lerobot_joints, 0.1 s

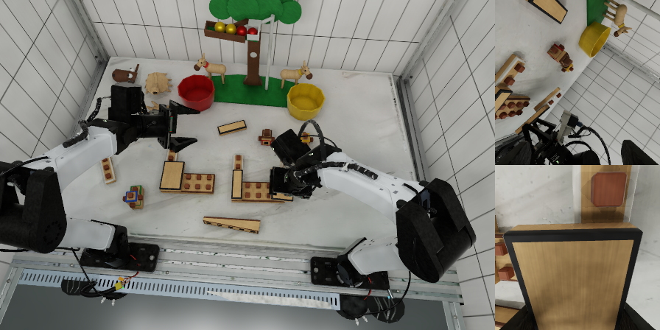R joints 41 80 47 -43 -2 40, 203 -121 72, 16 19 -97, 3 -98 -19, 63. L joints -7 77 44 -8 49 -88, 321 133 186, 39 -81 -43, 63 -11 77, 75. Camera -147 -41 847, 48 3 -88, 7 -100 1
{"right_j1.pos": 41.0, "right_j2.pos": 79.9, "right_j3.pos": 47.3, "right_j4.pos": -42.8, "right_j5.pos": -1.8, "right_j6.pos": 40.1, "right_grip.pos": 68, "left_j1.pos": -7.1, "left_j2.pos": 76.8, "left_j3.pos": 44.3, "left_j4.pos": -7.7, "left_j5.pos": 49.2, "left_j6.pos": -88.0, "left_grip.pos": 82}

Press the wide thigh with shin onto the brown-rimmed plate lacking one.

{"right_j1.pos": 41.8, "right_j2.pos": 80.7, "right_j3.pos": 45.0, "right_j4.pos": -36.4, "right_j5.pos": -1.6, "right_j6.pos": 39.7, "right_grip.pos": 23, "left_j1.pos": -7.1, "left_j2.pos": 76.8, "left_j3.pos": 44.3, "left_j4.pos": -7.7, "left_j5.pos": 49.2, "left_j6.pos": -88.0, "left_grip.pos": 82}
